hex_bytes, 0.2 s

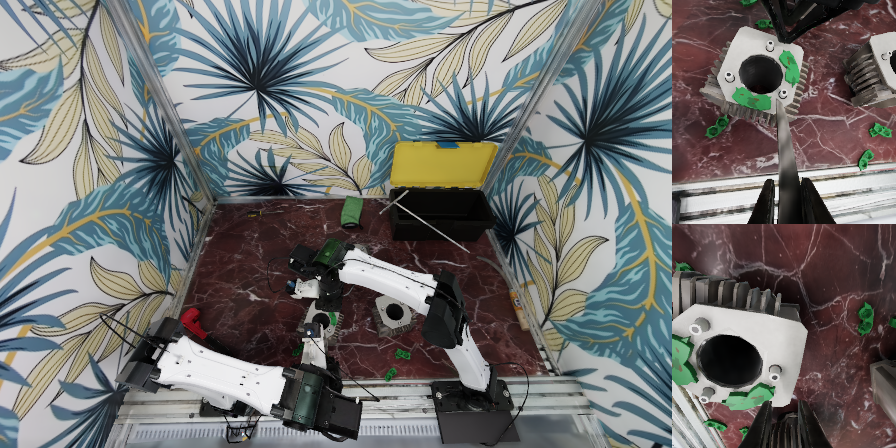R -8 750 317, -1 100 3, 12 -3 99, 19. L -21 720 163, 16 77 62, 98 -19 -1, 17. Camera 880, 1 78 62, 100 -1 0

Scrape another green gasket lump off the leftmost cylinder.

7FD800807808803808CA17FE81E8628698217F8FFF
